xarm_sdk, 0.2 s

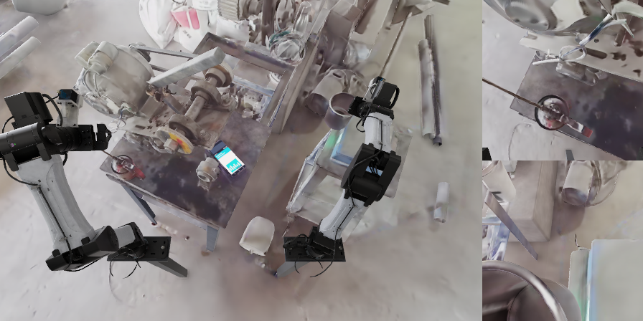R 498 -496 186, 74 -11 -67, -32 -93 -19, 12. L 238 368 366, 63 -1 -78, 0 -100 1, 95. Camera -171 -41 978, 48 -1 -88, 0 -100 1
right.set_servo_cartesian([498.1, -495.9, 186.2, -163.9, -46.0, -30.6])
right.set_gripper_position(106)
left.set_servo_cartesian([238.3, 368.0, 365.9, 179.3, -38.8, 0.6])
left.set_gripper_position(850)

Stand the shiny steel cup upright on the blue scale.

right.set_servo_cartesian([503.3, -536.8, 170.0, -165.2, -43.7, -33.4])
right.set_gripper_position(0)
